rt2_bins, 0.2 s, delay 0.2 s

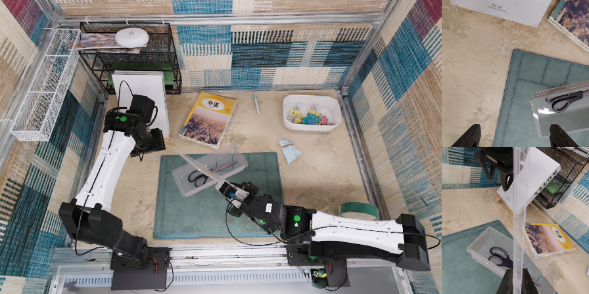R 175 10 268, 69 67 -27, 72 -61 33, 6. L 327 252 223, 25 4 -97, 22 -98 2, 63. Camera -87 11 997, 47 1 -88, -2 -100 -2

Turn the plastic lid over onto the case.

0 131 129 130 175 163 110 255 128 128 128 128 128 128 71
